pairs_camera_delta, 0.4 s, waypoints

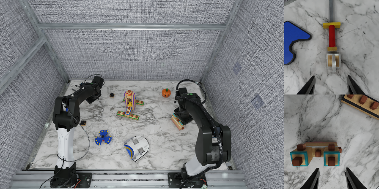R 247 159 857, 17 56 81, 49 67 -56, 44. L -380 30 1039, -49 25 83, 58 -62 53, 53. Camera 869, 1 -64 -77

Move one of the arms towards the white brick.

R: position x=+0 y=+0 z=+0 rotation rx=+0.0 ry=+0.0 rz=-0.1 grip=+1 | L: position x=-14 y=-1 z=+23 rotation rx=+1.3 ry=-0.8 rz=+0.9 grip=+1
